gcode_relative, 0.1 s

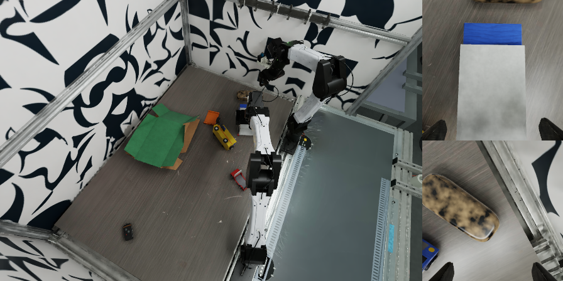R 231 -495 130, 23 -12 -97, -50 -87 -1, 74. L 231 -246 100, 20 -48 -85, -91 -41 2, 92. Camera 127 384 944, 22 -45 -87, -90 -44 0

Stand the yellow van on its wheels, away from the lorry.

T1 G91 G1 X0.0 Y0.0 Z0.0 A0.0 B0.0 C0.0 S74.6
T2 G91 G1 X5.4 Y11.7 Z-1.2 A1.4 B1.3 C3.7 S92.3
